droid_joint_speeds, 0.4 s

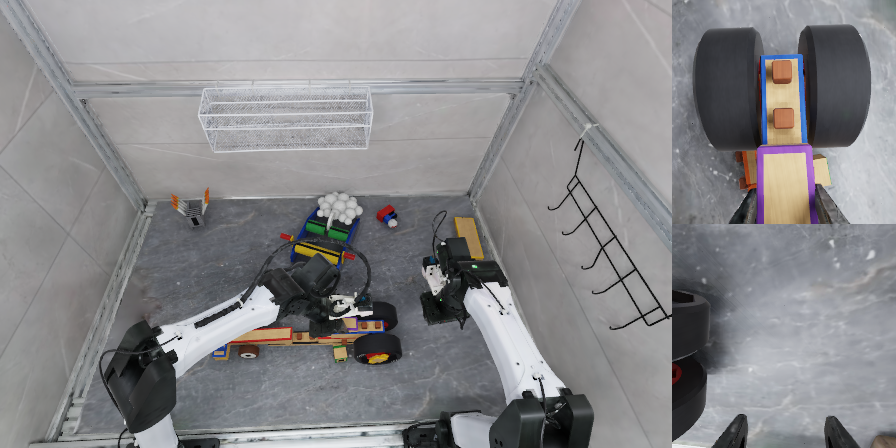R joints 1 77 66 -70 0 -8, 249 -298 143, 14 1 -99, 15 -99 1, 45. L joints -51 106 86 -44 21 36, 239 -77 135, -1 -55 -83, -100 2 -1, 31. Camera -67 -30 912, 61 -4 -79, -5 -100 2

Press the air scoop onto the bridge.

[0.00, 0.00, 0.00, 0.00, 0.00, 0.00, 0.50, 0.01, 0.04, -0.03, -0.04, -0.02, 0.01, 1.00]
